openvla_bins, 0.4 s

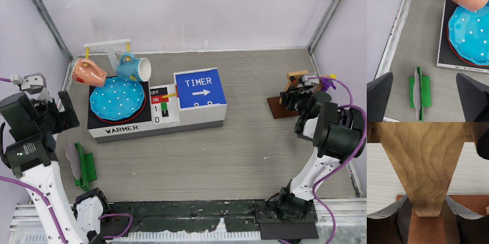R 417 -117 1057, -14 -73 67, 99 -13 6, 36. L -364 -18 762, -22 -46 86, 96 -24 12, 87. Camera 938, -3 -51 -86

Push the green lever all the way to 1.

129 130 127 128 124 123 0 128 128 128 128 128 128 255
